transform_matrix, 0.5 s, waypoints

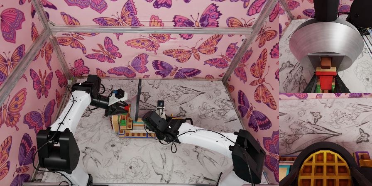R 319 -33 144, 76 -1 -65, -2 -100 -1, 83. L 313 128 247, 3 -88 -48, -100 2 -9, 31. Camera -116 71 879, 64 -1 -77, 0 -100 1
right matrix: 0.652 -0.018 0.758 0.319 -0.018 -1.000 -0.009 -0.033 0.758 -0.008 -0.652 0.144; gripper: 0.083
left matrix: -0.084 -0.996 0.028 0.313 -0.479 0.015 -0.878 0.128 0.874 -0.087 -0.478 0.247; gripper: 0.031

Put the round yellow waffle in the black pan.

right matrix: 0.658 -0.017 0.753 0.320 -0.009 -1.000 -0.015 -0.033 0.753 0.004 -0.658 0.141; gripper: 0.095
left matrix: -0.083 -0.996 0.029 0.313 -0.477 0.014 -0.879 0.128 0.875 -0.086 -0.477 0.247; gripper: 0.029
